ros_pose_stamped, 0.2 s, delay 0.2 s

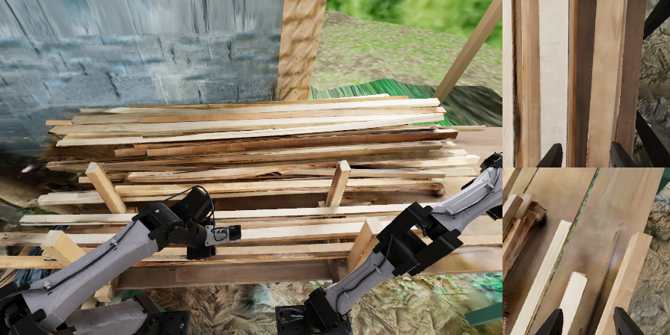R 212 -703 246, 20 -53 -82, -93 -37 1, 45. L 176 47 145, 19 -33 -92, -98 -5 -19, 41. Camera -122 -49 807, 66 -3 -75, -4 -100 0
right_pose: {position: {x: 0.2124, y: -0.7031, z: 0.2461}, orientation: {x: 0.791, y: -0.533, z: 0.245, w: 0.172}}
right_gripper: {position: 0.0453}
left_pose: {position: {x: 0.1759, y: 0.0475, z: 0.1449}, orientation: {x: 0.698, y: -0.689, z: 0.188, w: 0.053}}
left_gripper: {position: 0.0414}

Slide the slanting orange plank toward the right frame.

right_pose: {position: {x: 0.2124, y: -0.7030, z: 0.2461}, orientation: {x: 0.791, y: -0.533, z: 0.245, w: 0.172}}
right_gripper: {position: 0.0448}
left_pose: {position: {x: 0.1712, y: 0.0461, z: 0.1432}, orientation: {x: 0.683, y: -0.705, z: 0.185, w: 0.041}}
left_gripper: {position: 0.0406}
